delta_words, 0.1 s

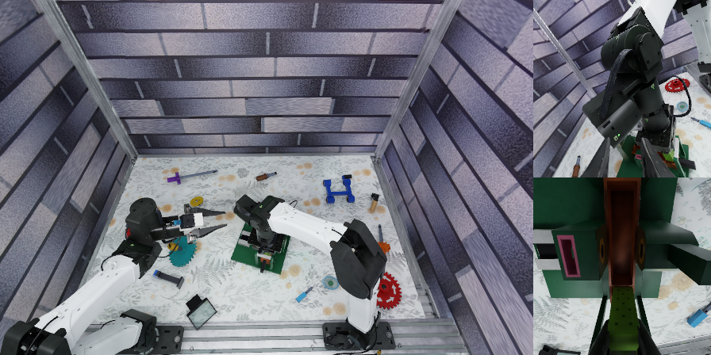R 2 800 352, 1 100 4, 96 0 -28, 23. L -122 609 349, 98 4 21, 16 45 -88, 31. Camera 903, 0 78 63, 100 0 0

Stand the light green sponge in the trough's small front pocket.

R left 1 down 3 tipnear 1 close 23 L right 0 tipaway 0 close 1
